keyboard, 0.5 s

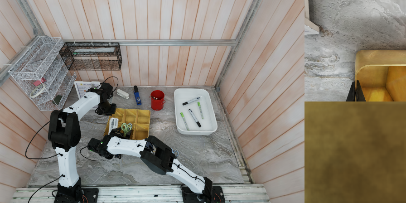R -155 780 430, 29 39 87, -95 -1 32, 60. L -266 804 559, 3 98 19, 100 -1 -8, 3. Camera 878, 0 77 64, 100 0 0

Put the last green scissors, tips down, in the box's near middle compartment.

R> z12 L> x3
